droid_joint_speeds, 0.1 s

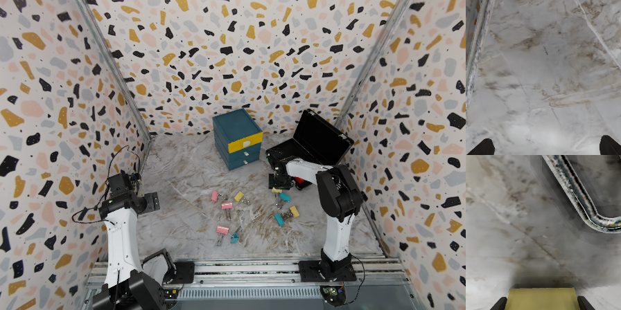R joints 22 115 75 -42 5 28, 367 -170 25, 17 -4 -99, -10 -100 2, 48. L joints 26 56 48 -56 5 10, 214 397 164, 44 12 -89, 26 -96 0, 76. Camera -123 51 877, 64 0 -77, -1 -100 -1

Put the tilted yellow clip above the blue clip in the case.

[-0.37, 0.02, 0.73, -0.56, -0.29, -1.23, 0.64, 0.00, 0.00, 0.00, 0.00, 0.00, 0.00, 0.15]
